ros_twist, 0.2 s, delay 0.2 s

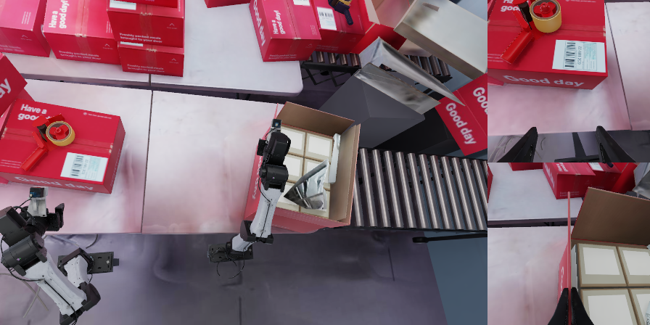R 399 -412 439, 74 -33 -59, -25 -95 21, 5. L 189 351 330, 67 -5 -74, -8 -100 -1, 62. Camera -9 -23 1415, 29 -25 -92, -8 -97 24

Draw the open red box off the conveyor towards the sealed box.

right_twist: {linear: {x: -0.002, y: 0.033, z: 0.000}, angular: {x: -0.01, y: 0.01, z: 0.05}}
right_gripper: {position: 0.000}
left_twist: {linear: {x: 0.000, y: 0.000, z: 0.000}, angular: {x: 0.00, y: 0.00, z: 0.00}}
left_gripper: {position: 0.062}
